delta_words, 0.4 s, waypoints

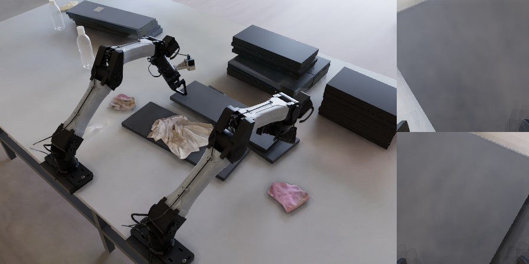R 273 881 946, -8 87 49, 96 20 -20, 92. L -76 881 1242, 49 87 -1, 32 -19 -93, 95. Camera 937, 0 67 74, 100 0 0

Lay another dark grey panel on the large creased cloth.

R left 1 down 6 near 1 tipleft 1 close 1 L left 1 down 6 near 1 tipnear 1
